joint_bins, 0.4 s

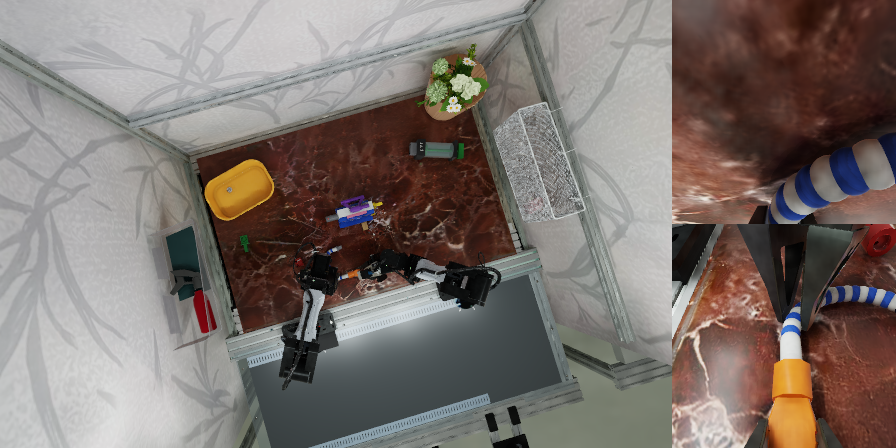R joints 55 106 31 38 -31 -21, 151 62 29, -3 85 -52, 100 3 0, 25. L joints -27 81 33 -37 21 -92, 154 158 20, -10 -35 -93, 90 -42 6, 15. Camera 285 116 1378, 5 -1 -100, -27 -96 0

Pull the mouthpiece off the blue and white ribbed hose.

122 122 122 125 122 122 39 128 128 128 128 128 127 0
